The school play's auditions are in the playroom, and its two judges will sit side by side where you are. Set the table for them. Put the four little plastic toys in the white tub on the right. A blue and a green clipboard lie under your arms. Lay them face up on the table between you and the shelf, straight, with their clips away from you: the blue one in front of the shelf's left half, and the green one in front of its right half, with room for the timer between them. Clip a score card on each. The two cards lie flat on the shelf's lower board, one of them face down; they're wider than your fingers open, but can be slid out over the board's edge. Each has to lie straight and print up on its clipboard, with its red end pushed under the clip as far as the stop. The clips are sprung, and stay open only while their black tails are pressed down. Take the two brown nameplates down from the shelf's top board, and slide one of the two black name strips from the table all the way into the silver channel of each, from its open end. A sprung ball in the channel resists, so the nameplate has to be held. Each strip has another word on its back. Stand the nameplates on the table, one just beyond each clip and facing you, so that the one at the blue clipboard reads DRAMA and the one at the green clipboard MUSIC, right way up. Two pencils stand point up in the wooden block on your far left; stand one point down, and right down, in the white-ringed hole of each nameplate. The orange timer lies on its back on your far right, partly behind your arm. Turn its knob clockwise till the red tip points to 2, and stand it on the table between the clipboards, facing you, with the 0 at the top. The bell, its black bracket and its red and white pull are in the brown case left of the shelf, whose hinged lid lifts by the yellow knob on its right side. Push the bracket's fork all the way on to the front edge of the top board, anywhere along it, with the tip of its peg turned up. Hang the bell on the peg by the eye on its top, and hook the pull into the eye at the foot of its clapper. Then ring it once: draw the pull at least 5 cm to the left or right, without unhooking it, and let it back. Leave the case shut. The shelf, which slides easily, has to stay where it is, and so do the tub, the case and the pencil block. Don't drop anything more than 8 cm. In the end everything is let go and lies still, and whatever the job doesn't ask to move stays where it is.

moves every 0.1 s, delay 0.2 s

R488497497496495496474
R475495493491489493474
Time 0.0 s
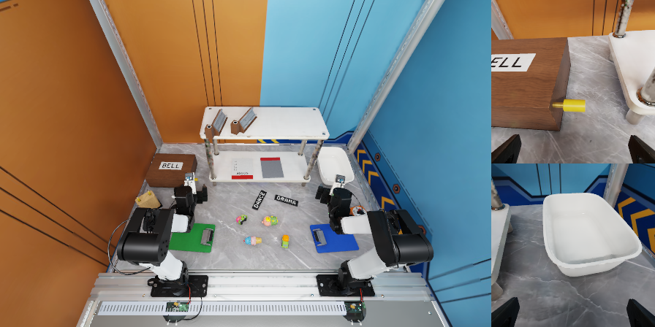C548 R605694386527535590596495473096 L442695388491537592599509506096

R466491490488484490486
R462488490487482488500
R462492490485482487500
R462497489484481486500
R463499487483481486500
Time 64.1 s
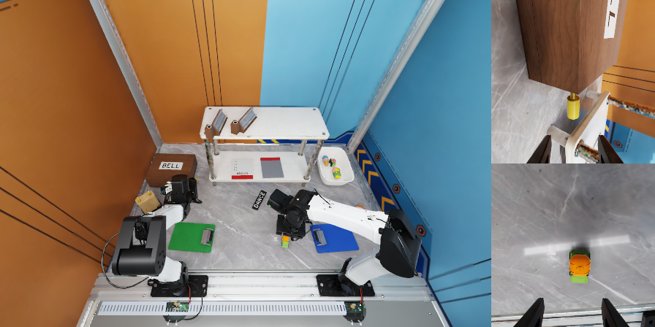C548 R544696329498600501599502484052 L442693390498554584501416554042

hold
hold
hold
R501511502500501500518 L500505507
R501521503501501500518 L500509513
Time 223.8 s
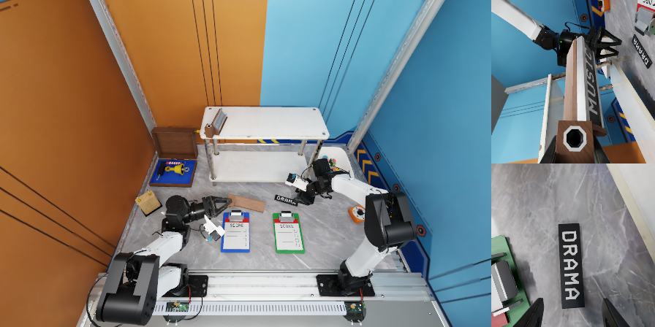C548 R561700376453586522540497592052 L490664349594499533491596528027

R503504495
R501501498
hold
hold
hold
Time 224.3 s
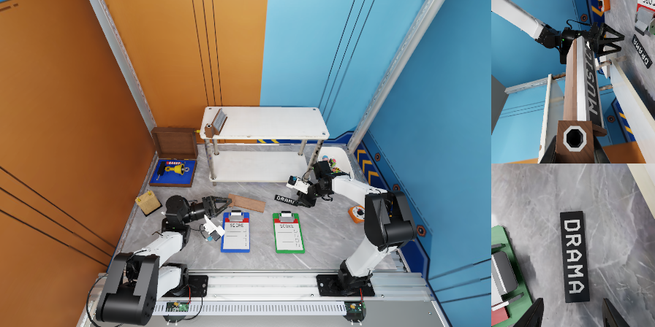C548 R563703374455587520540500591052 L490664349594499533491596528027

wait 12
R496505503
R493512506
R493512506
R494515507
R493514506
R493513505
R494514503
R496514502
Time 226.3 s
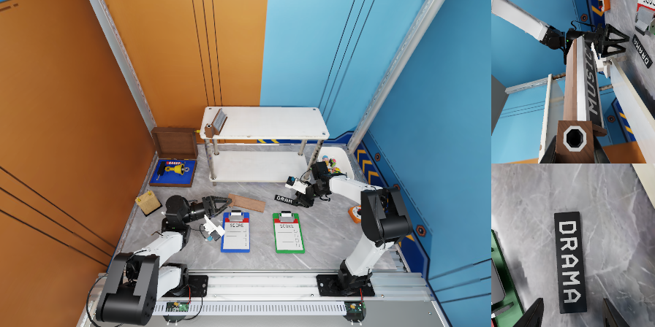C548 R562707376455587520540500591052 L490664349594499533491596528027

R497514501
R497514500
R497514500
R497513500
R498510500
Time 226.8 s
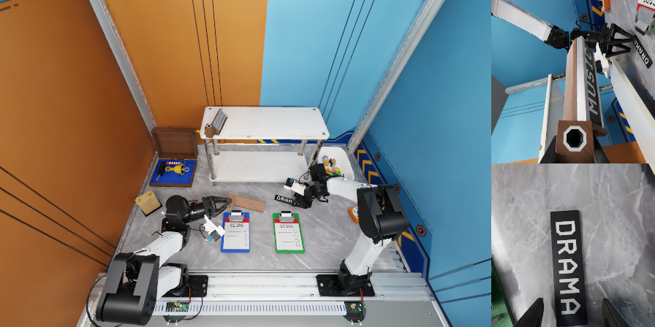C548 R561710377455587521541500591052 L490664349594499533491596528027

R498507500
R498505500
R498505500
R498506499
R499505499
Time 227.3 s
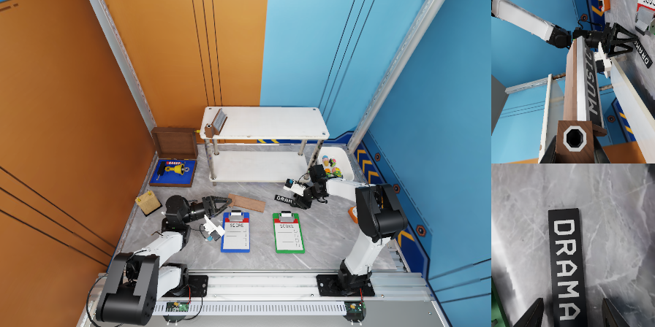C548 R561712377454586521541499591052 L490664349594499533491596528027

R499504499
R500502500
R500502499
R501502499
R501502499
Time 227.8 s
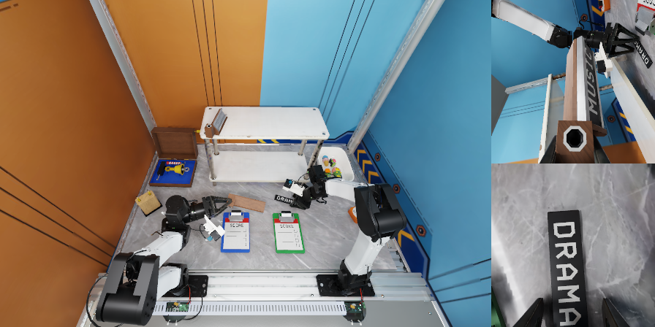C548 R560713377454586521541499591052 L490664349594499533491596528027

R501502498
R501502499
R501502499
R501502499
R501502499
R501502499
R501502499
R501502499
R501502498499500499460
R501502499499500499460
R501502499499501499466
R502502498499501499470
R502502498499500499470
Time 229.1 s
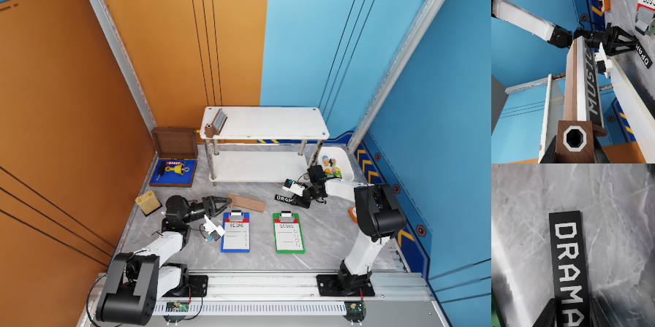C548 R560713378454586521541499591030 L490664349594499533491596528027

R502502498499500499470
R502495499
R502489500
R502478500
R501466502
R501453501 L508503504493499500490
R499440502503500501490 L516505508485498500490
R497445504505500502490 L514505508486498500490
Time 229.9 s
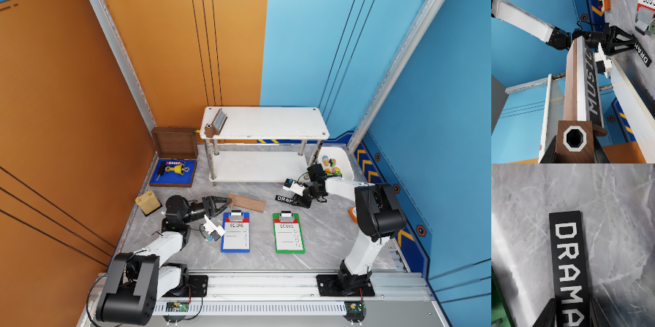C548 R561711376457589517542503591030 L490664349594499534491596527027

R501444500506501503490 L515508509481497501490
R507446494505501504490 L516512511477495501490
R517447487505504505490 L518512512476495501490
R523446486507505507490 L517513511476496501490
R526450485508506508490 L513516512477495501490
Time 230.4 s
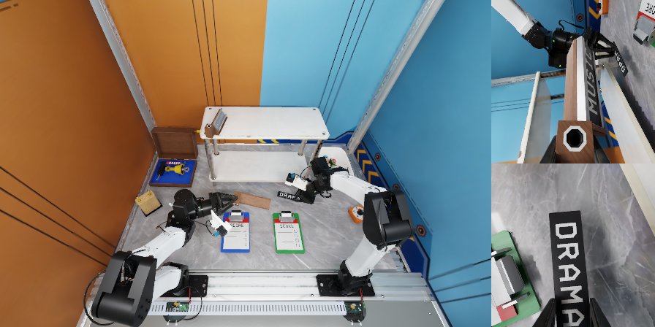C548 R562699374458589517542502591030 L496664352594506535490599510027

R525456478507505509490 L513517511477496501490
R522461473506505510490 L513516509479496501490
R522460472506505511490 L514514509479497501490
R512465480506502509490 L510510506485498500490
R512465481506501508490 L510510506485498500490
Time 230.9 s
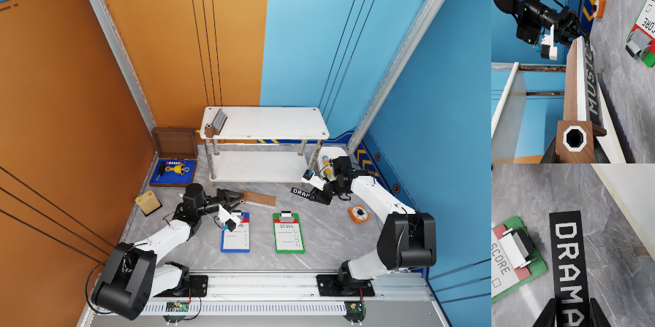C548 R575686368457586528553499585030 L501668356592516536489598484027

R514466478505500508490 L511511506484498500490
R519461474506500508490 L515511507482499500490
R513465480506500507490 L512509505486499500490
R500470488507497506490 L513511505483498500490
R492475496507496505490 L516514506479498500490
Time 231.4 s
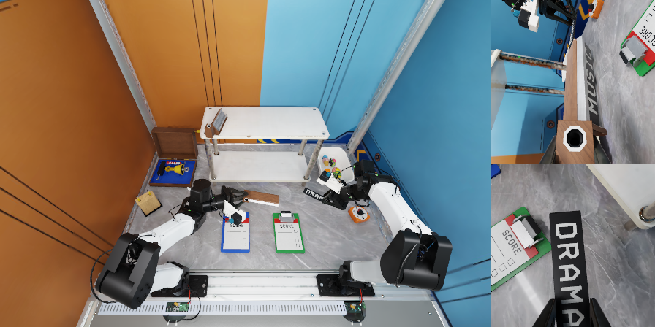C548 R586679361455583532560501580030 L505671359590523536489593466027

R492476500507496504490 L520516509475498500490
R493476501508497504490 L521517510473497500490
R493476502508497504490 L521519509472497500490
R495479502507498503490 L521519508472497500490
R496486501505499502490 L522520507471497500490
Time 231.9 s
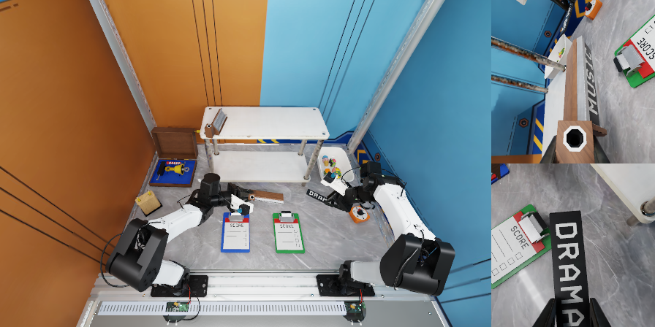C548 R586676358452582532558502581030 L512675363589534532491580441027

R498494501 L522521507471497500490
L523521506471498500490
L524522506471498500490
R501502500 L525523505470498500490
R501502500 L526523503470498500490
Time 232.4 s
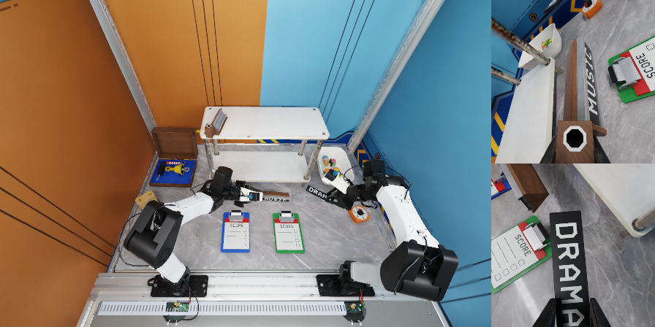C548 R585672359450579535557499582030 L519682369587544524494556417027

R501502500 L527524502470498500490
R501502500 L528524501470498499490
R501502500 L530524501470499499490
L531524500470499499490
L528525497473501498490
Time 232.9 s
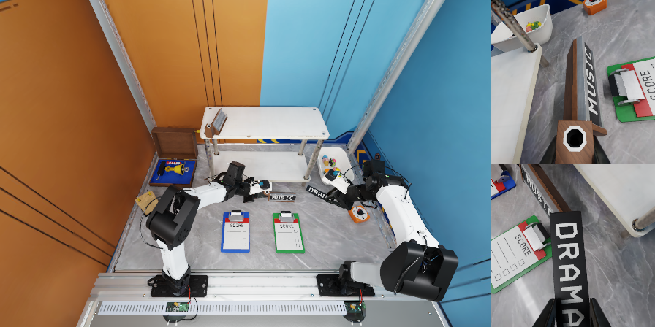C548 R585672359450579535557499582030 L529690374585551514500526403027

L523527493477502497490
L516528489483503497490
L511526487489504497490
L509521488494505496490
L509516489497506495490
